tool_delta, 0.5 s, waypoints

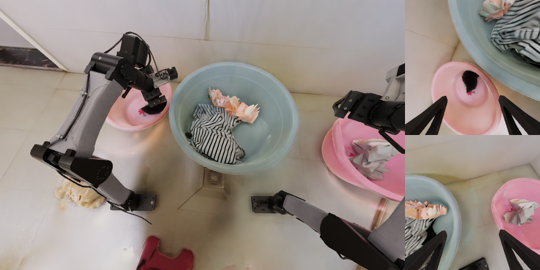R 434 354 214, 25 77 58, 92 0 -40, 91. L -186 471 385, 15 88 44, 39 36 -85, 91. Camera 728, -1 93 37, 100 1 0

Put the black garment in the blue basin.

R500500500500500500501 L358432629486475501501
